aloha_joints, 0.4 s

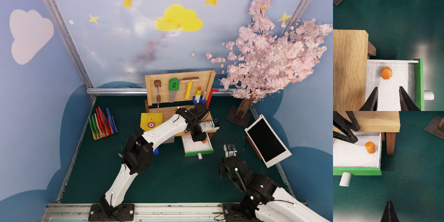R joints 44 33 22 -35 27 26, 199 -217 129, 76 9 -64, 12 -99 -1, 0. L joints -49 129 120 -55 16 29, 320 -129 143, 7 -49 -87, -99 -14 0, 32. Camera -124 68 897, 63 -1 -77, -1 -100 1
[-0.849, 2.259, 2.086, -0.962, 0.280, 0.512, 0.33, 0.764, 0.568, 0.389, -0.616, 0.464, 0.447, 0.00]

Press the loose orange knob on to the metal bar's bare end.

[-0.853, 2.277, 2.056, -0.905, 0.275, 0.501, 0.33, 0.764, 0.568, 0.389, -0.614, 0.464, 0.447, 0.00]
